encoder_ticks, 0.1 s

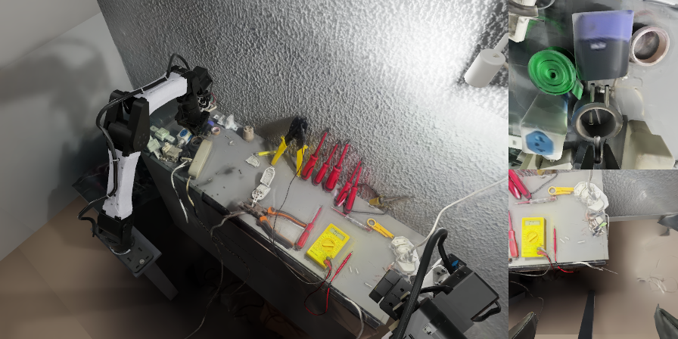R joints -14 78 99 -85 -7 -10, 274 -354 308, 46 2 -89, -1 -100 -3, 92. L joints 15 127 106 -70 1 -6, 412 420 61, 0 -1 -100, 36 -93 1, 6. Camera -19 -222 986, 41 35 -84, 66 -76 0
1892,2930,3172,1080,1972,1929,92,2218,3491,3254,1254,2059,1980,6

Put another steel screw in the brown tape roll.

1892,2930,3172,1080,1972,1929,92,2220,3504,3197,1304,2059,1982,0
